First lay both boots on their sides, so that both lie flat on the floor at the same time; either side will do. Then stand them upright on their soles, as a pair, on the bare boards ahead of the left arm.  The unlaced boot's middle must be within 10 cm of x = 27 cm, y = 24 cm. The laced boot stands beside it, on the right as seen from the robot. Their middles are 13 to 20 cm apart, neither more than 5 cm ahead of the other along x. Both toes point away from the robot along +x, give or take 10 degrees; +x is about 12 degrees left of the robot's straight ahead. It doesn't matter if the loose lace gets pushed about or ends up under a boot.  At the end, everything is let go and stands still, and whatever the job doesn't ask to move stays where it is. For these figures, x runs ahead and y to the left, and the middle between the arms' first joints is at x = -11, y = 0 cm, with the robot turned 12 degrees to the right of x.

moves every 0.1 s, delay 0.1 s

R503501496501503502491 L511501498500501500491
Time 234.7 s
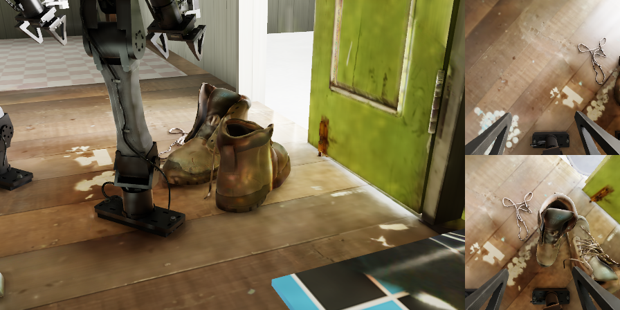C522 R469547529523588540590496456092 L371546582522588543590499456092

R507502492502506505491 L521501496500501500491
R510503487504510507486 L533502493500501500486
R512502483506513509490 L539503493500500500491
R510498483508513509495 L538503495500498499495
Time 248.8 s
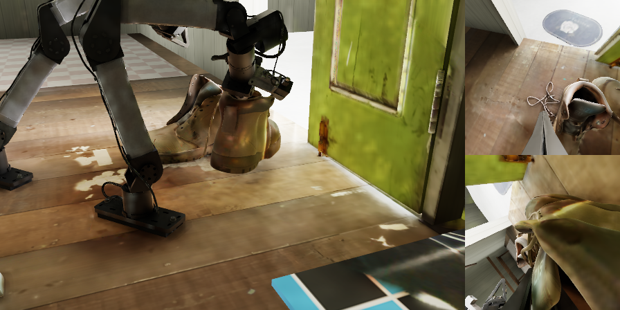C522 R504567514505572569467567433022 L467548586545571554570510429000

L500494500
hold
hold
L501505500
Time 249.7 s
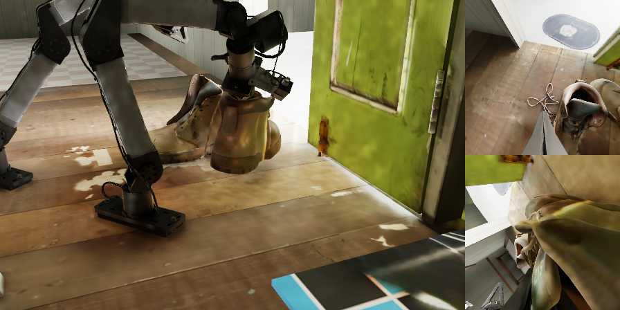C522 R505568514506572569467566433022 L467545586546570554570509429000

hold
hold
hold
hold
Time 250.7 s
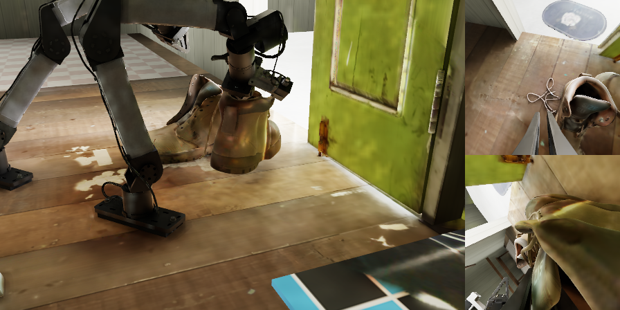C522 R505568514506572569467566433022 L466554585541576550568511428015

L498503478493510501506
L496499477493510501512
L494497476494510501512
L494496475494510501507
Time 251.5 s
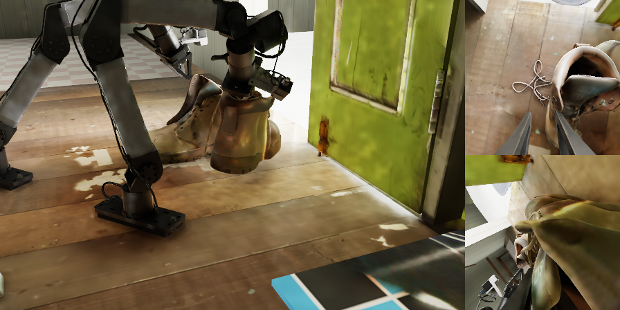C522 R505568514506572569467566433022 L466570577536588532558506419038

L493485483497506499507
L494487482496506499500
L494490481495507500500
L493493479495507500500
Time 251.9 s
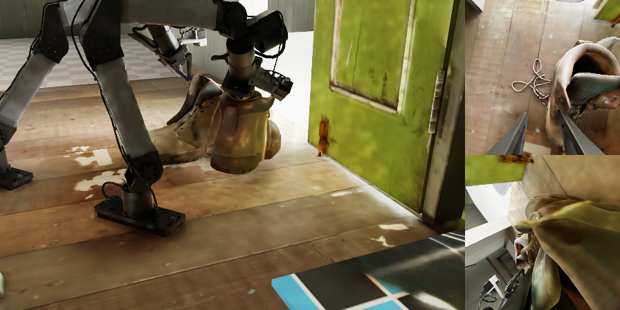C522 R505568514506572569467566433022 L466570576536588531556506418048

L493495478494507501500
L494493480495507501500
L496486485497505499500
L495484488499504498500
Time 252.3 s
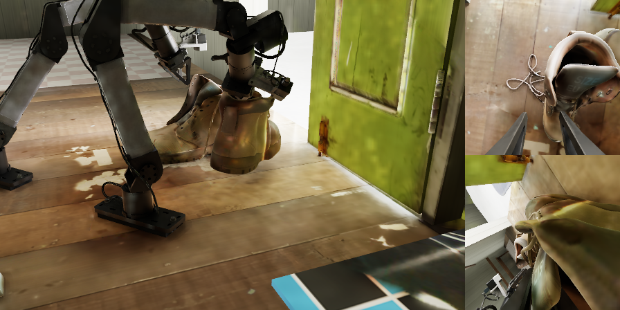C522 R504568514506572569467566433022 L465573573535590526553503416048

L495484490499503498500
L495484491500503498500
L495483491500503498500
L495483492500503498500
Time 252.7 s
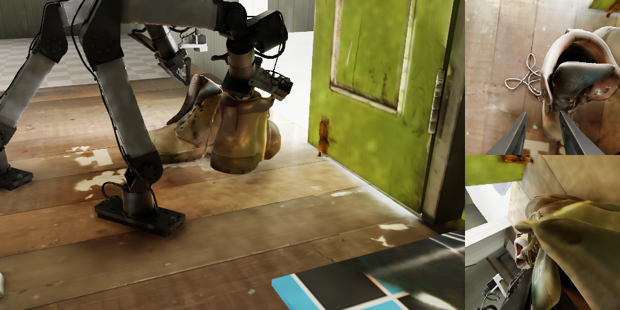C522 R504568514506572569467566433022 L465573572535590525552503415048

L495484494
L496486497
L498491499
L500497500
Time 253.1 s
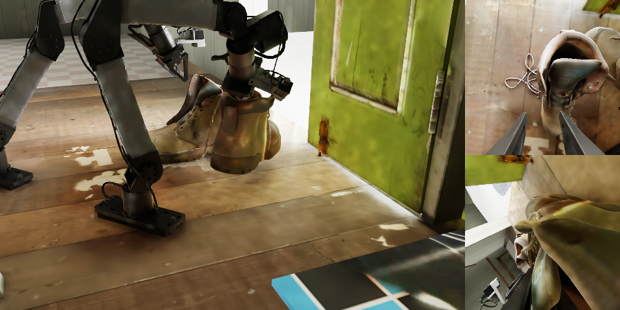C522 R504568514506572569467566433022 L464569570537590524550502414048

hold
L501501501
L501501501
L501501501
L501501501
hold
L501501501
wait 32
L505499503501500499500
L510497506503500497500
L514495508504501495500
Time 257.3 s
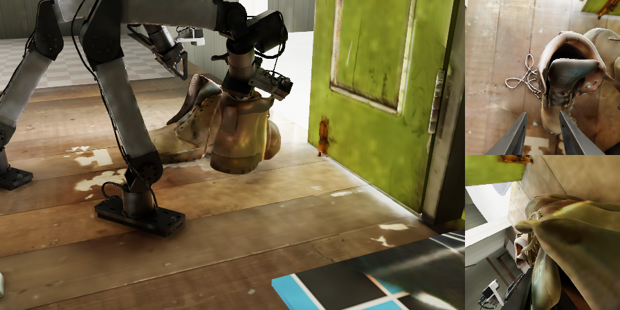C522 R504568514506572569467566433022 L464568570538590524550502414048

L519494510505501493500
L518499509504501495500
L516505509503501497500
L516515510502501499493
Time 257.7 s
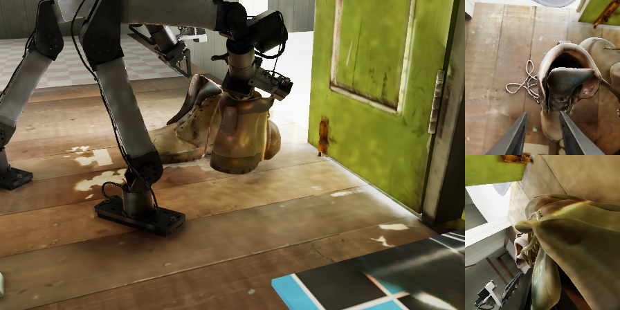C522 R504568514506572569467566433022 L467567571542587526550501413048

L518524511502501499493
L519528511501501500488
L518532510501501501492
L517529509501501501493
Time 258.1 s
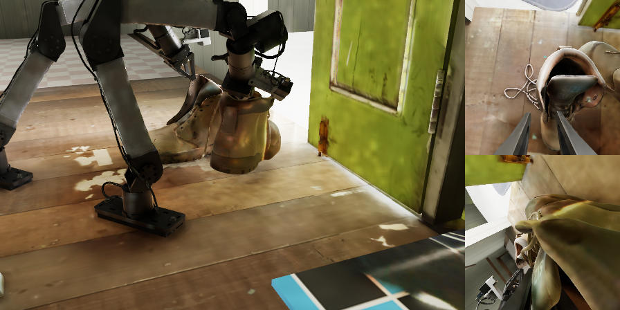C522 R504568514506572569467566433022 L471571573544586527550501413034

L514527508
L510522506
L508518505
L506516504
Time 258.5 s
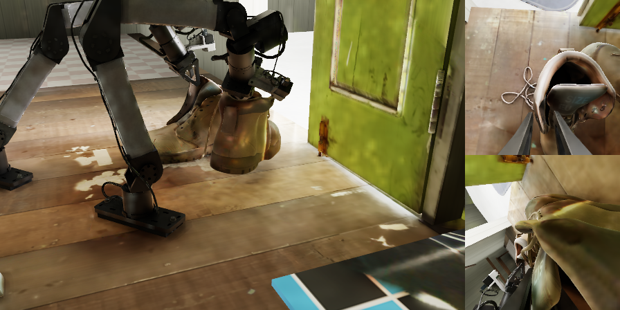C522 R504568514506572569467566433022 L474574574545585527549501413031

L505515504
L504515503500500503469
L504516503500500503469
L504514502499501502485
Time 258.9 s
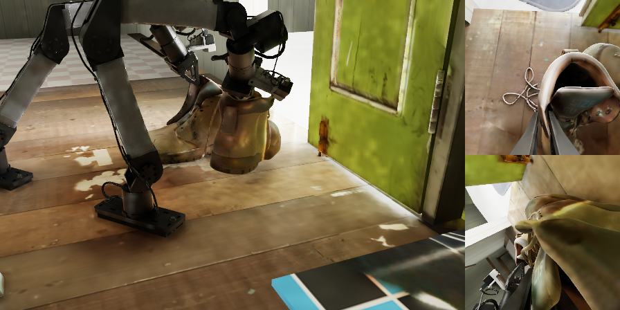C522 R504568514506572569467566433022 L474574576544585529550503414016

L504512498497501502485
L504512498497501501485
L502506497497501501490
L501501497497501501490
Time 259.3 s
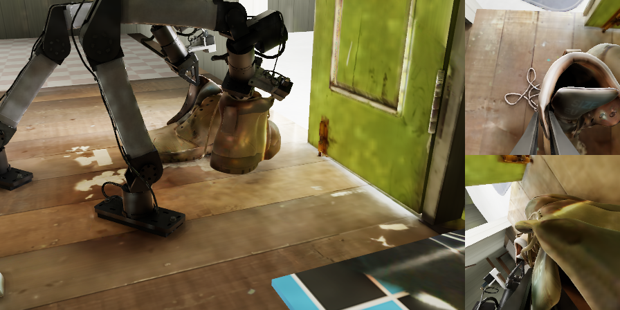C522 R504568514506572569467566433022 L474575577544585530551504414016

L493491495497501501490
L485481494497501501490
L486482493
L487482491497501501490
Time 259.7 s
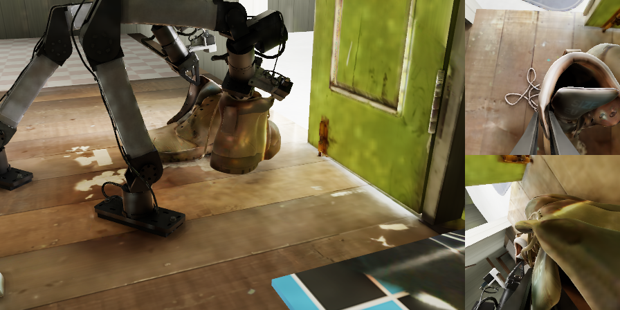C522 R504568514506572569467566433022 L474575577543585530550504414016

L487482490497502501490
L487483491497501501490
L488483491
L488482491
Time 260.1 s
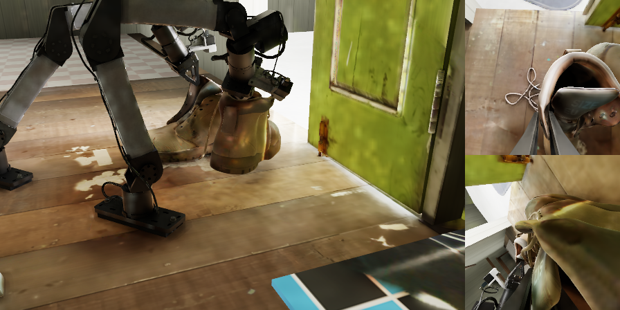C522 R504568514506572569467566433022 L473575577543586529550505414015

L489483492
L493485494
L497486497500500497490
L498486498500500497490
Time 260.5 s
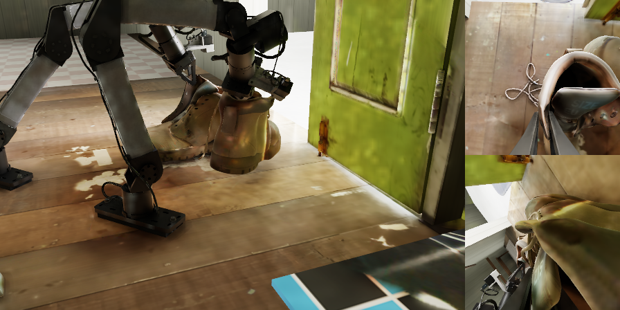C522 R504568514506572569467566433022 L471574575540587527549504413015

L498486498500500497490
R502498506 L497484497500500497490
R504496511500498500490 L496482498501500497490
R507493519501497499490 L493478498501500496490
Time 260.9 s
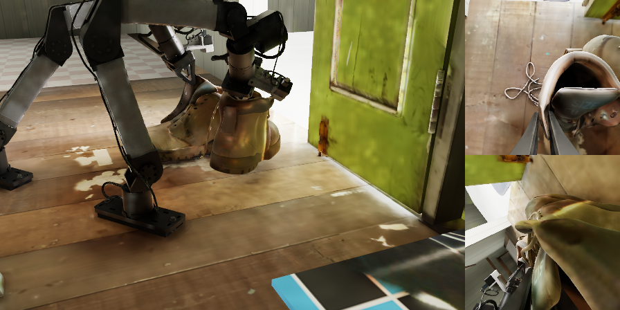C522 R504568515504573569466566433022 L471574575540588526549504413015

R512487525502497498490 L491473499501500496490
R517479532503497495490 L488469502502500496490
R521474538504497493490 L487465507504500495490
R523475542504497492490 L486461516507502494490
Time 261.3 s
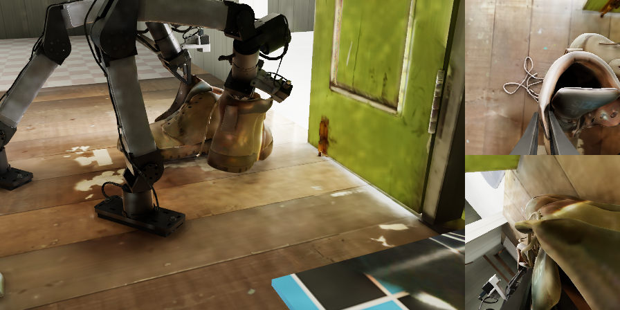C522 R504569522497574568467563430022 L467573573537590522548502412015

R523478544504497493490 L485458522509504493490
R519482534503499494490 L490462521509504492490
R519483534503499494490 L489464524509506493490
R520483536503499494490 L488467525510508494490
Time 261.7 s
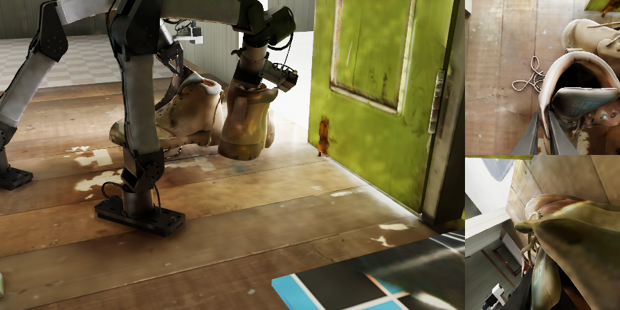C522 R508567534494572569472565429022 L462567577538589523545504411015

R521482539503499494490 L488469524509509494490
R521484543504499493490 L485471529511510495490
R520484544504499493490 L482470532512512495490
R521485546505499492490 L480467534513513495490
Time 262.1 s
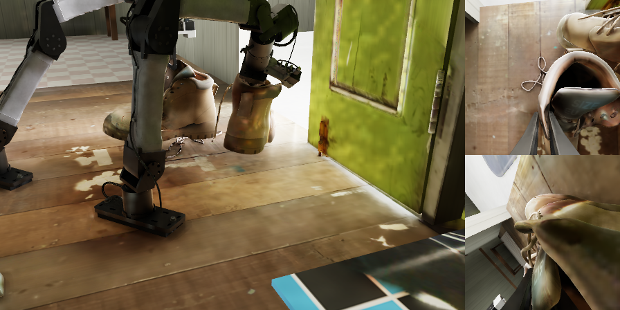C522 R511568546491573568474564428022 L456564584540589523538506408015

R519483534505500492490 L487468525512511494490
R519485534505500491490 L486468527513512494490
R520485536505501491490 L485472528513514494490
R521487544505500490490 L482472533514516495490
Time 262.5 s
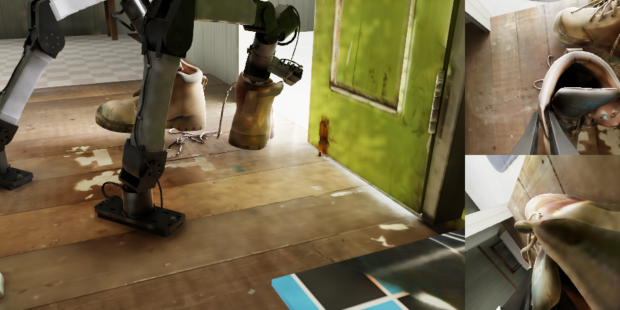C522 R514569557489572568477565428022 L449561593543587524529512405015

R518486535505500491490 L486474528513512495490
R517487532505500490490 L484475531515512495490
R517487531505501489490 L485483533515514496490
R519488535506501488490 L482485536515516496490
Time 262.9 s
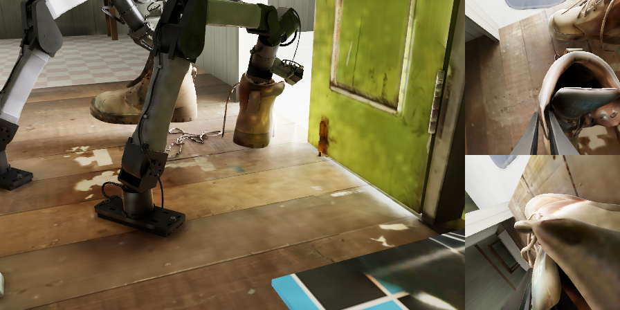C522 R515572567488572568480565427022 L442556601548584525518518403015

R517487529506501489490 L487485530514512496490
R516489527506502488490 L485485533516513496490
R516489525506502487490 L485486534517514496490
R517490527506502486490 L483486537518516495490
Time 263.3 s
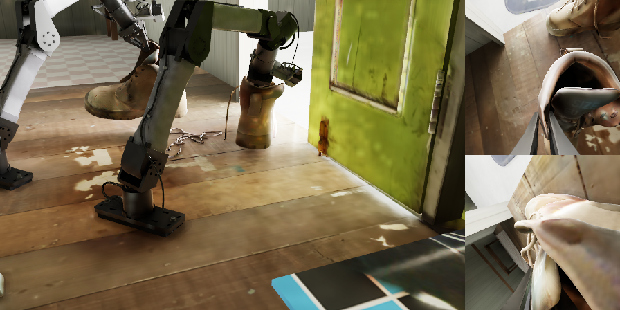C522 R516576573489573567483566426022 L434555609551582525508524403015

R515491525506502484490 L480487542519517494490
R512492521506502483490 L477488545521517495490
R511494517506503483490 L480489545522517495490
R507498510505503483490 L482494544522518495490
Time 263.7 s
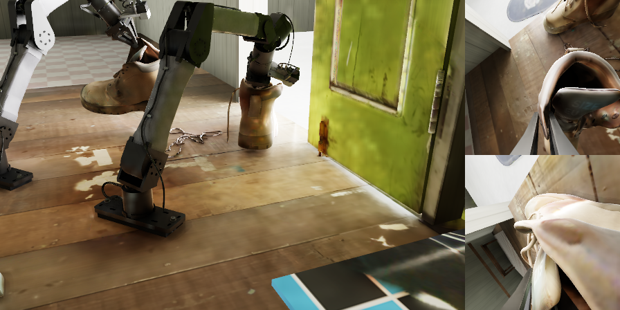C522 R515578579492573568489567427022 L424552617557578525497533406015

R504496505504504482490 L483501544522519495490
R504496500502505482490 L488507542520518495490
R503497500502505481490 L487513545521518495490
R502499501501505480490 L485517547522519495490
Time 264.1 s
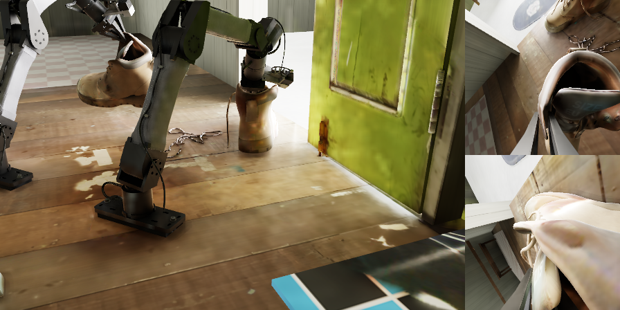C522 R512581580497571570495570429022 L413549624563573527486545412014

R498501503500505477490 L485519545523519494490
R494502505499504475490 L485519542524517494490
R491502505499504472490 L490519534523515494490
R489502503498504471490 L494511525524513494490
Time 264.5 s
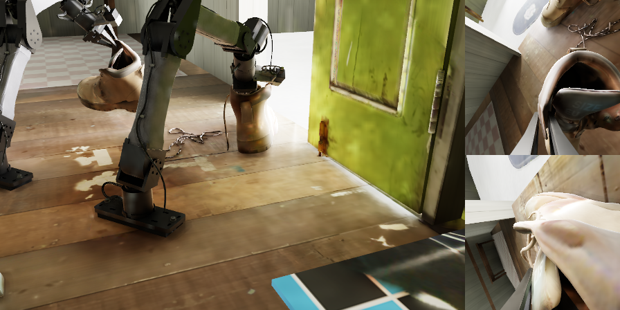C522 R507581581506570572503572430022 L405558632568569524477551417014

R487503502498505470490 L500496514526511492490
R487505502498505470490 L502482507529509491490
R486507502498505470490 L500482504529506492490
R486509502498505471490 L500487506527504492490
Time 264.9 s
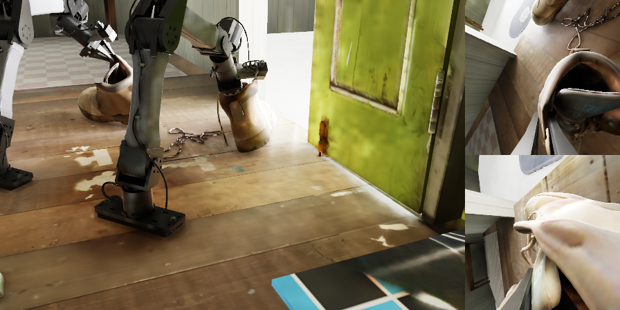C522 R498582581520567571519569430022 L402567630572566523473556422014

R486511502498504471490 L501492507525503493490
R486512501498504471490 L501497507524503494490
R486514501499504472490 L498502506523502494490
R487515501499505472490 L496507504523502494490
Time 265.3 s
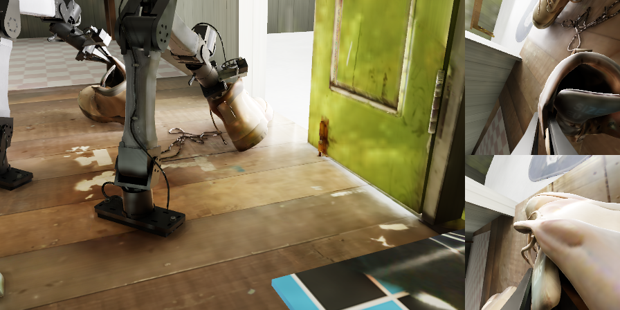C522 R490584582535562570534562429022 L401567624575560529475565429014

R487517500499505473490 L492512500523502494490
R488518500499505473490 L490517496523501494490
R489519500499506474490 L486521490524500495490
R490519501499506474490 L485525486524500495490
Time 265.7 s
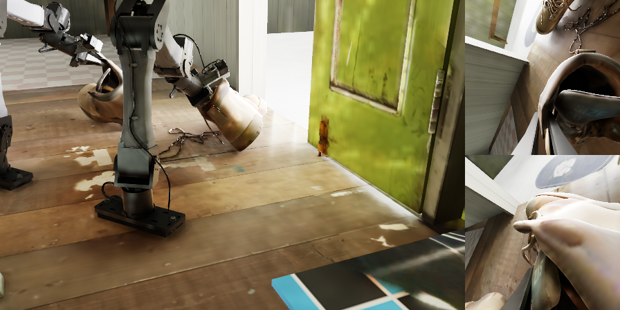C522 R481589583547553571548552429022 L397567617580548536481577439013

R497514500500506480490 L490523495519500498490
R497516499500506480490 L490527494518499499490
R495518498500506479490 L487532490518498499490
R493522498500506476490 L485538484520498499490
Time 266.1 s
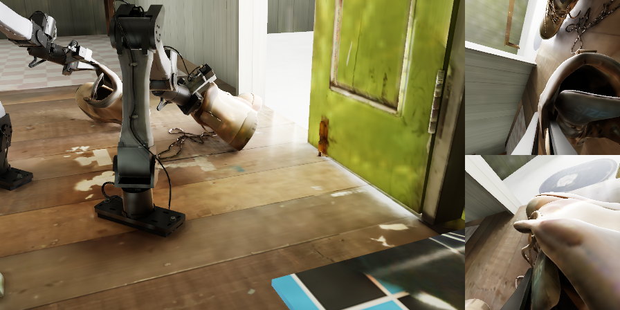C522 R476593584555545571557542429022 L393569610584536541487586451013

R492523497500506475490 L486542485518497500490
R493524497500506476490 L488545489516496500490
R494525496500506476490 L489549492514495501490
R496525495500506477490 L492551495511495502490
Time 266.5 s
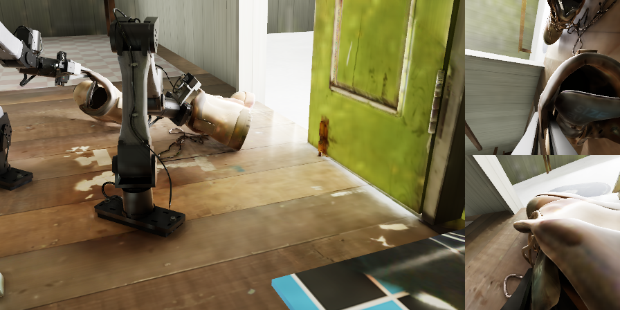C522 R470600585563532570565528429022 L389572601587521545494594467013

R498525494501505478490 L492554497509494502490
R501521493501505482490 L492556500506493503490
R503517492501505485490 L492556500503492503490
R505512492501506489490 L492555500501490504490
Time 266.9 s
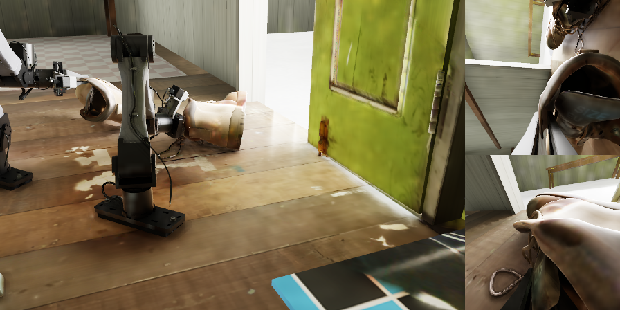C522 R467608586568519571570513429022 L388576598589510544498598481013

R500500500500500500490 L500500500500500500490
R500500500500500500490 L500500500500500500490
L500498503496498501490
L501499503497498501490
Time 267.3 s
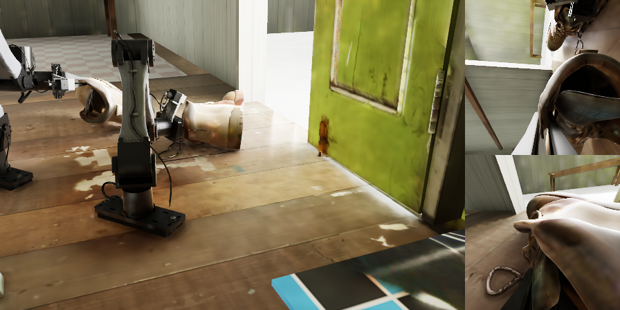C522 R466609586568516572571511431022 L388576597590510543499598480013

L500502502
R501501498 L500502502
R501501498 L500502502503499501490
R501501498 L500502502503499501490
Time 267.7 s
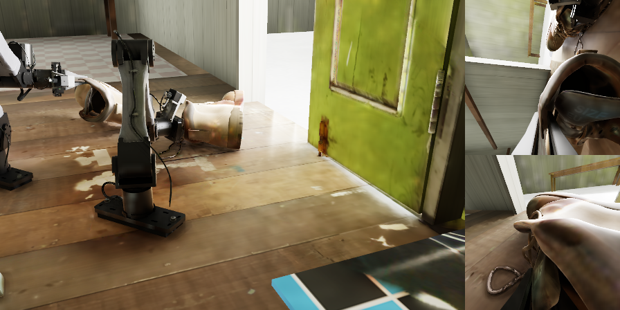C522 R466609586567516572571511431022 L387576597589510544499598478013

R501501498 L500502502503499501490
R501501498 L500502502
R501501498 L500502502
R501501498 L500502502
R502501498 L500502502
R501501498 L500502502
R501501498 L500502502
R501501498 L500502502
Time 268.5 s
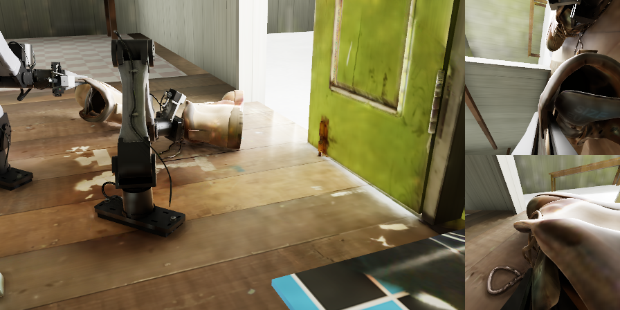C522 R466609586567516572571511431022 L387576597589510544499598478013

R502501498 L500501502
R501501499 L500501502
R501501498 L499501502
R501501499
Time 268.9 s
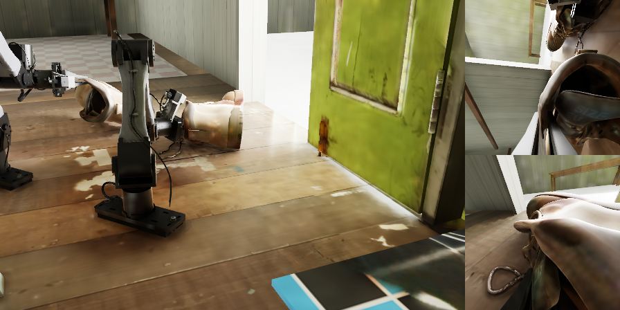C522 R466609586567516572571511431022 L388576597589510544499598479013

hold
hold
hold
hold
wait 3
